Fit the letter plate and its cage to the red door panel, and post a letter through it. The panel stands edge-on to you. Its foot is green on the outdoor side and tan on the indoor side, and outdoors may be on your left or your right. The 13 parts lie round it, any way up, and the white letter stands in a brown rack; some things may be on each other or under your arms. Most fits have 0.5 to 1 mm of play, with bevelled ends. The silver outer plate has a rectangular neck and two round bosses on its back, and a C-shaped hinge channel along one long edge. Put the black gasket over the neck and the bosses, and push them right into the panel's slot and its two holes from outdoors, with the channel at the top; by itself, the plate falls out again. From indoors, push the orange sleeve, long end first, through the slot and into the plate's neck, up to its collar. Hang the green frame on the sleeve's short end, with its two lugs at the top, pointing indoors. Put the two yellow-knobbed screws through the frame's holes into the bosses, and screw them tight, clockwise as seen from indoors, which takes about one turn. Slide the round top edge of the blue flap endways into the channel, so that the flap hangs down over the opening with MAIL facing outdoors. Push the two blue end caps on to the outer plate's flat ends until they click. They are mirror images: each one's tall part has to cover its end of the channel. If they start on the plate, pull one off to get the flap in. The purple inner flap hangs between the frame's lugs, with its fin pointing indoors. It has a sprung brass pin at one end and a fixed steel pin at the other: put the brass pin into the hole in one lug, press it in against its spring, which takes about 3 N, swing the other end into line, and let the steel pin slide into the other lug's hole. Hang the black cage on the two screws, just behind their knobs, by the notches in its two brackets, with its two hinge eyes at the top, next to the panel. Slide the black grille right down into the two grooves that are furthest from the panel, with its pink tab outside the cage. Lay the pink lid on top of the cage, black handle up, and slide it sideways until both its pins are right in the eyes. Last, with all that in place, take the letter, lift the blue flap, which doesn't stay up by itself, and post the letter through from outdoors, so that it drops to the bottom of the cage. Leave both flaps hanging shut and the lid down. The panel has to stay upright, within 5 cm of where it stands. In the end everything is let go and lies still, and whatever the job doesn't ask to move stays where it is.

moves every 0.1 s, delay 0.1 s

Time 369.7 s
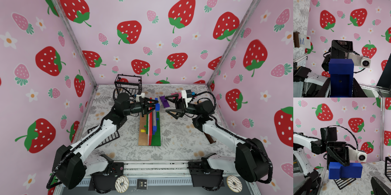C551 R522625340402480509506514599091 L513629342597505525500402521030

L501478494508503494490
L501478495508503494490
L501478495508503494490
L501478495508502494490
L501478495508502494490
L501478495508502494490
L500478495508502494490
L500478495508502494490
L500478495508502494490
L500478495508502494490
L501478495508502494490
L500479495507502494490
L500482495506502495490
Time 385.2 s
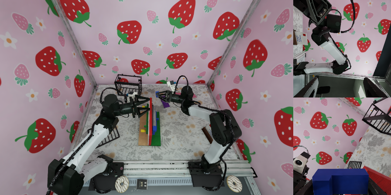C551 R514652378403502525513588546072 L501624338598499522495401515070

R506519511486498505490
R506525508484498506490
R505528505482499507490
R504521501486498506490
R503528497484499506490
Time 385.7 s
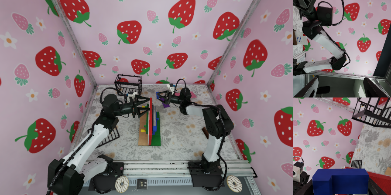C551 R516663384404502526509596526072 L501624338598499522495401515070

R503529493483500506490
R502526493485500505490
R498525490486500505490
R494518488489500505490
R493516487491500504490
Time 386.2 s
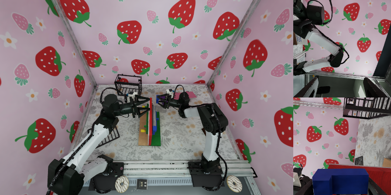C551 R516672383404502527504600508072 L501624338598499522495401515070

R492515488492500503490
R492510490494500502490
R493507492496500502490
R492505492
R492506492
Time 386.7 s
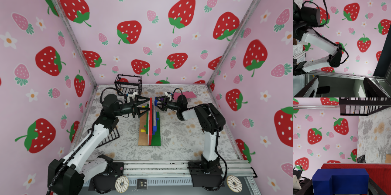C551 R513675381404500528501600501072 L501624338598499522495401515070

R492507491
R493507492
R496507493
R499507494
R501507495
